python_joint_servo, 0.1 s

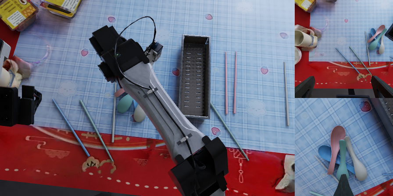R joints 40 138 135 -80 13 71, 401 61 105, 24 -8 -97, -52 -85 -6, 0. L joints 13 76 99 -85 5 12, 270 279 306, 47 1 -88, 0 -100 -2, 92. Camera 153 -3 754, 30 4 -95, 11 -99 -1
right.servo_j([0.701, 2.401, 2.357, -1.393, 0.218, 1.245])
right.gripper.move(0.000)
left.servo_j([0.234, 1.331, 1.727, -1.480, 0.093, 0.213])
left.gripper.move(0.092)

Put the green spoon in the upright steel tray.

right.servo_j([0.699, 2.390, 2.330, -1.377, 0.227, 1.250])
